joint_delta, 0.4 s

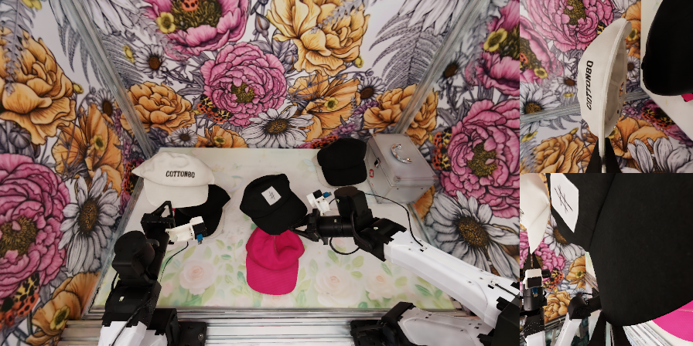R joints 29 72 43 -10 -39 57, 244 -44 183, 21 84 -50, -4 -50 -86, 5. L joints 0 27 21 -1 -2 97, 275 306 260, 99 2 -11, -11 13 -98, 3. Camera -61 58 795, 64 -1 -76, -1 -100 0

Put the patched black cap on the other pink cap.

R711440366725845722495 L500500500500500500497
